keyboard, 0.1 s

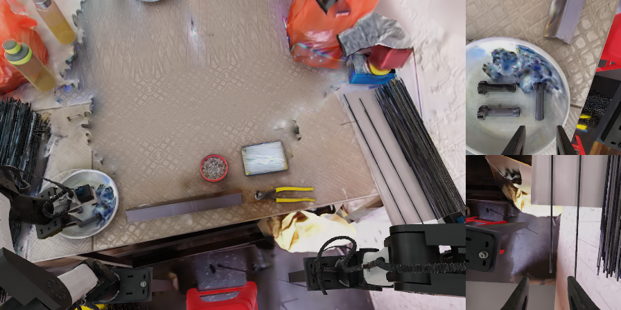R 487 756 58, -9 95 31, 96 1 26, 39. L -392 766 156, 29 95 10, 41 -3 -91, 30. Camera 851, 0 92 39, 100 0 0

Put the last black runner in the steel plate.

L> a6 r13 w6 i1 j1 z12
